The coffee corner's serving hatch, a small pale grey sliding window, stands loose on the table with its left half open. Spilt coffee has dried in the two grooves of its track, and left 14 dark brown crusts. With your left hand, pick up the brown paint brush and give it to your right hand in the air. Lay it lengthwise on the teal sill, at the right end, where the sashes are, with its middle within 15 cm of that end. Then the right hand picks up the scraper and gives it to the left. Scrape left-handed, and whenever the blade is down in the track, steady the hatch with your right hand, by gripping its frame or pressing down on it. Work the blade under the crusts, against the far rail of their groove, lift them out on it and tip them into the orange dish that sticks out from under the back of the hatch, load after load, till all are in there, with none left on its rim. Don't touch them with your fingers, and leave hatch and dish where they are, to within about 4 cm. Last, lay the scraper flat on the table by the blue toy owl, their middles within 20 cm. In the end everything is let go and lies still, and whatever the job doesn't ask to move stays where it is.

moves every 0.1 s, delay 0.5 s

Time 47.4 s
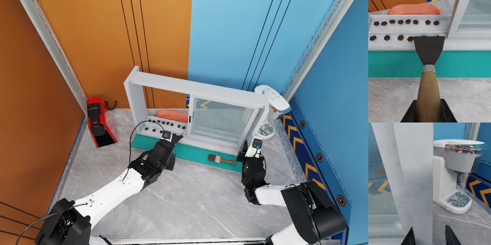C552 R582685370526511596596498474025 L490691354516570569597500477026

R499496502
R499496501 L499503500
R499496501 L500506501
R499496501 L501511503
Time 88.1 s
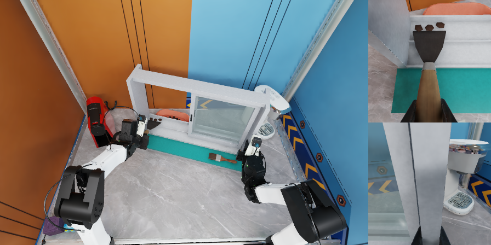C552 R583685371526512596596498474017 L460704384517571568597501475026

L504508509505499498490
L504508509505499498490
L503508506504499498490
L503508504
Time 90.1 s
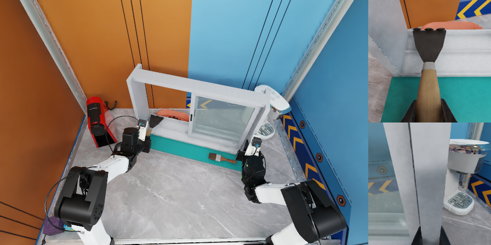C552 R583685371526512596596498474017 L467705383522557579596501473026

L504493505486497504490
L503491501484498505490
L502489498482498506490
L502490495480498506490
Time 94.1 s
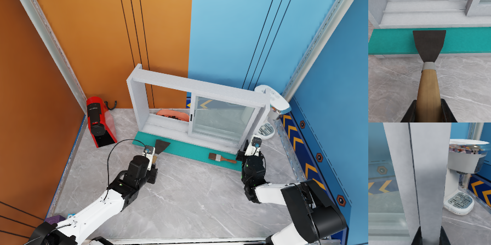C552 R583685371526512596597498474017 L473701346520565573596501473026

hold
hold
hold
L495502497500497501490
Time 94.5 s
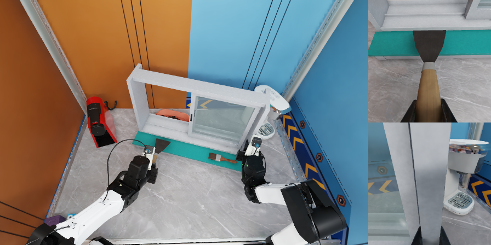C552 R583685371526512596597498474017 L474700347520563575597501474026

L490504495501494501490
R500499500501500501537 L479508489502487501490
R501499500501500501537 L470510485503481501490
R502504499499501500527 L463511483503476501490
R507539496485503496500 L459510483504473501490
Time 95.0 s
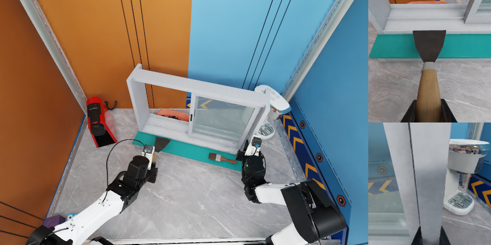C552 R583685371526512596597498474017 L474699347519562576597501475026

R506558488477504494500 L456511484505471501490
R503558480477504494500 L454512482504470502490
R498552468478503494500 L454512482504471502490
R497538459482504495500 L456511482504472502490
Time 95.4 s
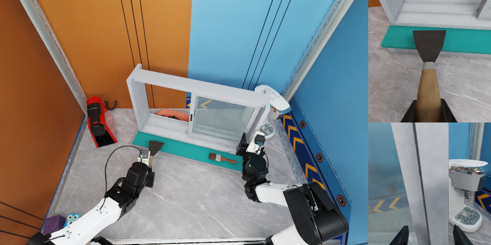C552 R581669372523493597597510478052 L467702341507561579599502489026

R500530463485505495500 L463510484502477502490
R504531468485506495500 L462512482502476503490
R506537473483506494500 L459513480502475503490
R507540480482506494500 L454516476502472504490
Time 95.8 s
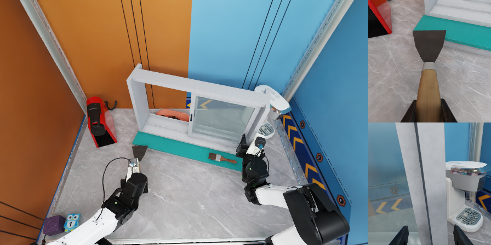C552 R579675368521499598598506479052 L456705336486557581599502516026

R509538487483506494500 L451517473501471505490
R510539493483506493500 L449516473501470505490
R510540495483505493500 L448517471501469505490
R508539495483504493500 L459513477499477505490
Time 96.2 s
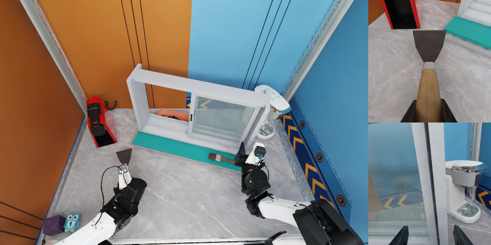C552 R576673358520497598598508480052 L447707332471554579594500535026

R508538495483504493500 L464513478499479505490
R507535496484503493500 L467512480499481505490
R505529497487502494500 L470513480498484506490
R503523498489501495500 L476515483497488506490
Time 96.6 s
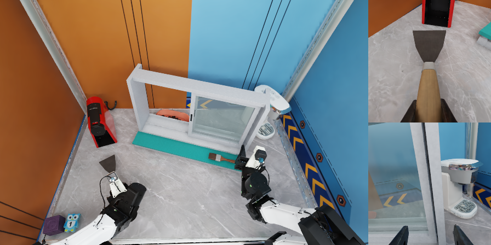C552 R576673355522498598597509478052 L435712325449551569580498561026

R502518499492501496500 L483515488498492506490
R501513499494501497500 L486515491498493505490
R501509500496500497500 L488510492498495505490
R500507500497500498500 L490507494499496504490
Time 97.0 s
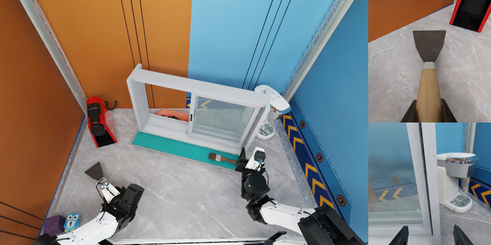C552 R578678355524504597597505475052 L427716321437550559567497574026

R500504500 L491507494499497504490
R499502501 L491510493497497505490
R499501501 L490510493496497505490
L491508494497497505490
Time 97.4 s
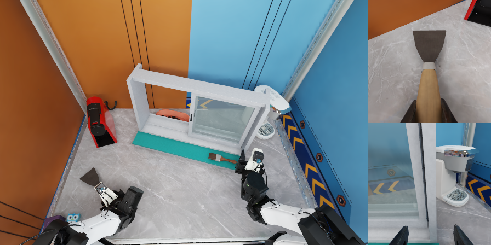C552 R578681354526509596597501474052 L425721319434550556564498577026

L491506493497497505490
R500497500 L491506492496497506490
R500497500 L491504492496497506490
R500497500 L491503492496498506490
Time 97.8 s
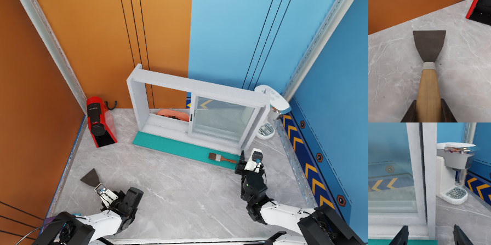C552 R578682354526510596597499474052 L425723319434550556564496577026

R500497500 L491501492496498506490
R499497500 L491501492496498506490
R500497500 L491502491495498506490
R500498500 L491502491495498506490
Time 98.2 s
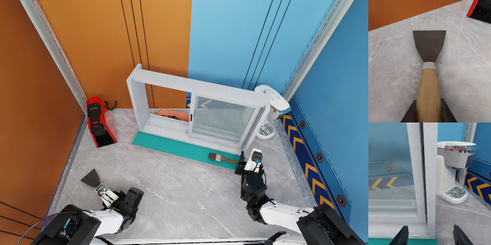C552 R578683354526511596597499474052 L425725319434550556563496578026

R499498500 L493503493495499504490
R500497500 L495502495497499503490
R500498500 L497501497
R500498500
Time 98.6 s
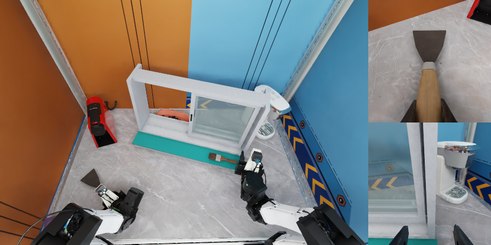C552 R578683354526511596597499474052 L424724319433548556562496578026

hold
hold
hold
L501500501500500499526
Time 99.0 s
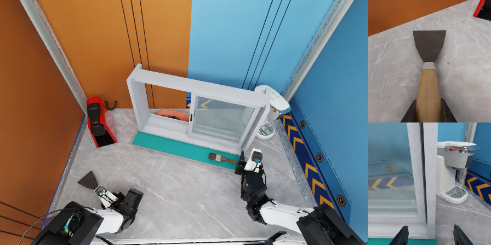C552 R578683354526510596597499474052 L422725318431548554561500579026

L501500501500500499526
L501500501500500499522
hold
hold
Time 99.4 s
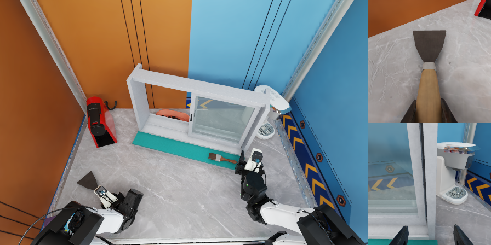C552 R578682354526510596597499474052 L422725317430548553561502579026

L501499501
L502492501
L503485501
L505470500
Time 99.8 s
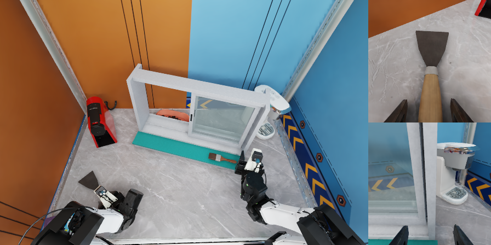C552 R578682354526510596597499474052 L422725317430548553561502579050

L506458497
L505456493
L503460488494500503500
L499478485492500505500
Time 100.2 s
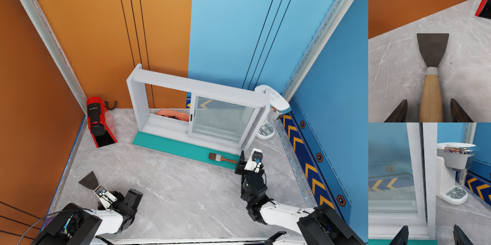C552 R578682354526510596597499474052 L422723317430548553561501579050

L497490486492500505500
L496498490494500504500
L499498495497500502500
L501497499
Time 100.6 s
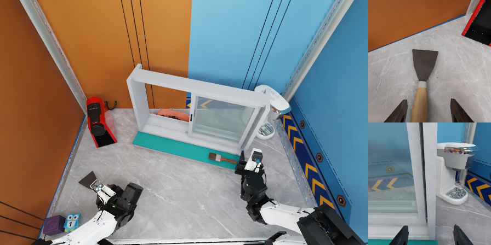C552 R578682354526510596597499474052 L425709319432547556561493579050

L502496501
L503496502
L503496503
L503496503
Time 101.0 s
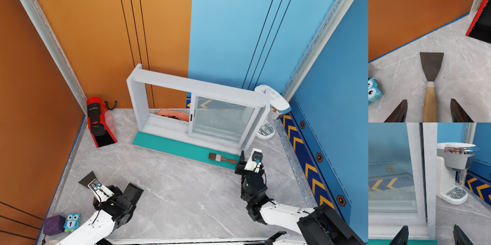C552 R578682354526510596597499474052 L424706316430549552561502579050

L502497502
L502499501
hold
hold
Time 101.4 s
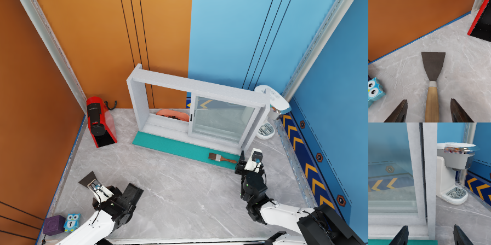C552 R578682354526510596597499474052 L424705315430549552561502579050

hold
hold
hold
hold
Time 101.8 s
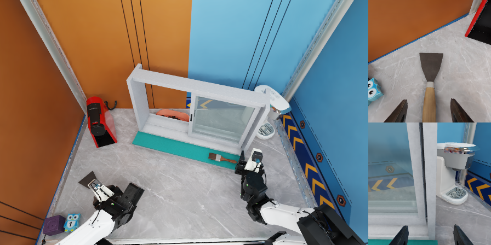C552 R578682354526510596597499474052 L424705316430548553561501579050

hold
hold
hold
hold
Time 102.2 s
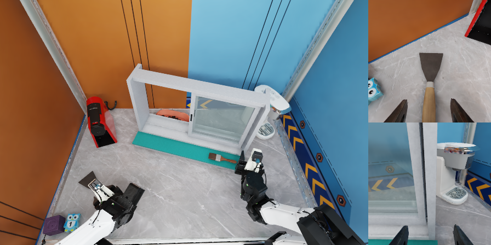C552 R578682354526510596597499474052 L424705316430548553561501579050

hold
hold
hold
hold
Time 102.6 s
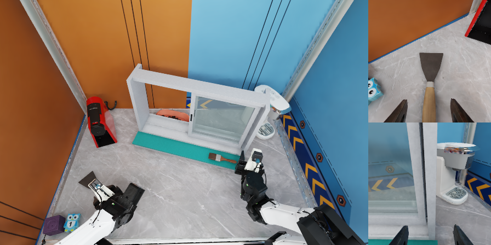C552 R578682354526510596597499474052 L424705316430548553561501579050

done
